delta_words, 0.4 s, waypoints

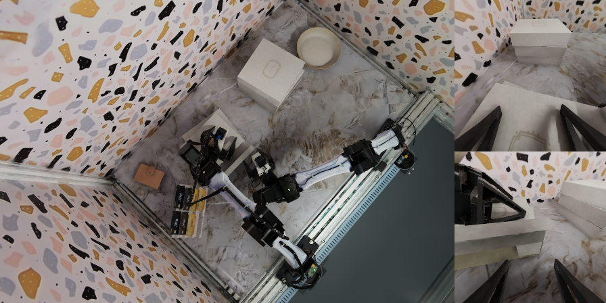R 96 1099 159, -53 30 79, 82 -2 57, 69. L -13 1063 238, 43 43 79, 88 1 -48, 90. Camera 1164, 0 99 16, 100 0 0

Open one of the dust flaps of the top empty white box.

R left 7 up 1 away 24 tipaway 0 open 1 L right 3 down 18 near 7 tipnear 5 ccw 1 tipright 1 open 1
